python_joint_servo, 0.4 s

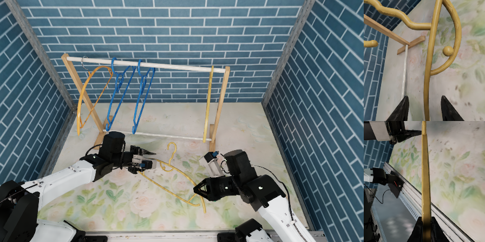R joints 25 44 44 -54 -39 17, 134 -128 207, 17 76 -63, 42 -64 -65, 10. L joints -28 81 44 -2 35 70, 285 43 152, 29 -81 -51, -78 11 -62, 41. Camera -135 -65 881, 65 -1 -76, -1 -100 1
right.servo_j([0.440, 0.764, 0.768, -0.941, -0.674, 0.295])
right.gripper.move(0.010)
left.servo_j([-0.484, 1.420, 0.774, -0.039, 0.615, 1.230])
left.gripper.move(0.041)

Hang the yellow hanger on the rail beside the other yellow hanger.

right.servo_j([0.445, 0.769, 0.775, -0.937, -0.665, 0.301])
right.gripper.move(0.000)
left.servo_j([-0.419, 1.329, 0.771, -0.175, 0.659, 1.290])
left.gripper.move(0.042)
